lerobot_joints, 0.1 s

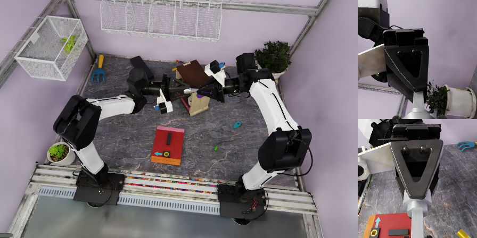R joints 12 94 90 -60 -67 -56, 316 -81 299, -1 94 -35, 99 -3 -11, 10. L joints -27 99 57 53 63 75, 316 -26 292, -2 -100 9, -11 -9 -99, 28. Camera -160 -30 888, 50 3 -87, 10 -100 2
{"right_j1.pos": 11.9, "right_j2.pos": 94.3, "right_j3.pos": 89.6, "right_j4.pos": -59.7, "right_j5.pos": -67.3, "right_j6.pos": -55.6, "right_grip.pos": 11, "left_j1.pos": -27.0, "left_j2.pos": 99.0, "left_j3.pos": 56.8, "left_j4.pos": 52.6, "left_j5.pos": 63.4, "left_j6.pos": 74.8, "left_grip.pos": 31}

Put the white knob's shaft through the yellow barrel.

{"right_j1.pos": 11.9, "right_j2.pos": 94.3, "right_j3.pos": 89.6, "right_j4.pos": -59.7, "right_j5.pos": -67.3, "right_j6.pos": -55.6, "right_grip.pos": 43, "left_j1.pos": -27.0, "left_j2.pos": 98.8, "left_j3.pos": 56.9, "left_j4.pos": 52.4, "left_j5.pos": 63.4, "left_j6.pos": 74.8, "left_grip.pos": 0}
